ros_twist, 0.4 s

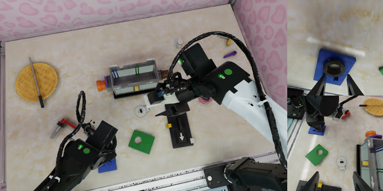R 273 -64 203, -6 73 -68, 99 11 3, 56. L 164 147 42, -3 -2 -100, 28 -96 1, 34. Camera 156 3 767, 27 -6 -96, -21 -98 0

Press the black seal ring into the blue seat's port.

right_twist: {linear: {x: -0.001, y: 0.000, z: 0.000}, angular: {x: -0.01, y: -0.01, z: 0.00}}
right_gripper: {position: 0.056}
left_twist: {linear: {x: 0.001, y: 0.000, z: 0.001}, angular: {x: 0.01, y: -0.01, z: 0.01}}
left_gripper: {position: 0.033}
